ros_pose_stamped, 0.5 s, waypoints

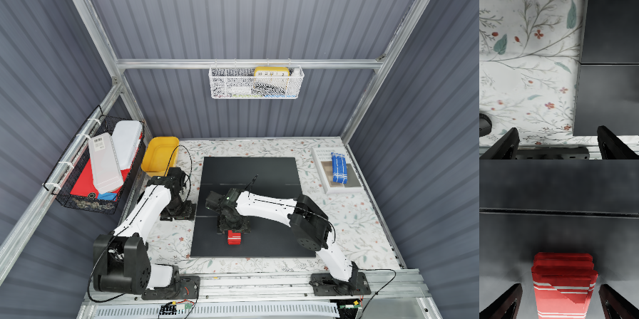R 194 80 37, -5 1 -100, 1 -100 -1, 77. L 223 285 104, 0 0 -100, -1 -100 0, 79. Camera -113 67 887, 63 -2 -78, -2 -100 1
right_pose: {position: {x: 0.1940, y: 0.0799, z: 0.0373}, orientation: {x: -1.000, y: -0.004, z: 0.023, w: 0.003}}
right_gripper: {position: 0.0771}
left_pose: {position: {x: 0.2227, y: 0.2852, z: 0.1042}, orientation: {x: -1.000, y: 0.003, z: 0.000, w: 0.002}}
left_gripper: {position: 0.0793}

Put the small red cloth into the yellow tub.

right_pose: {position: {x: 0.2010, y: 0.0789, z: 0.0527}, orientation: {x: -1.000, y: 0.000, z: 0.005, w: -0.001}}
right_gripper: {position: 0.0775}
left_pose: {position: {x: 0.2227, y: 0.2852, z: 0.1042}, orientation: {x: -1.000, y: 0.003, z: 0.000, w: 0.001}}
left_gripper: {position: 0.0796}
